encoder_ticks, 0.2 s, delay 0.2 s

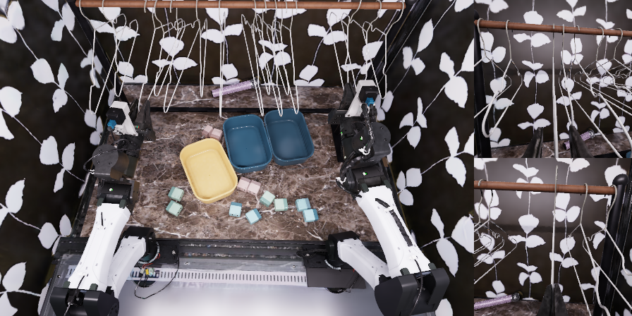R joints 11 53 49 18 9 -3, 344 -265 431, 98 2 22, 2 -100 2, 3. L joints -2 40 35 22 5 -2, 301 273 402, 95 -14 27, -14 -99 0, 26. Camera -170 9 961, 49 1 -87, 3 -100 0
2170,2653,2600,2251,2153,2011,3,2024,2502,2448,2302,2108,2026,26

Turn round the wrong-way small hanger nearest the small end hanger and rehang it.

2167,2654,2547,2289,2151,2019,0,2018,2509,2453,2307,2098,2029,26
